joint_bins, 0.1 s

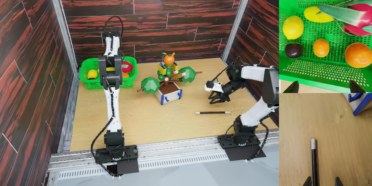R joints -6 75 44 -55 -36 -84, 218 -231 89, 12 58 -81, 98 -19 1, 31. L joints -4 124 125 -69 -12 -3, 503 311 176, 37 19 -91, 6 -98 -18, 75. Camera -462 256 835, 72 -9 -68, -12 -99 0

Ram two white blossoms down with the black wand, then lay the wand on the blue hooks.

125 130 126 129 128 122 86 128 128 128 128 128 128 209
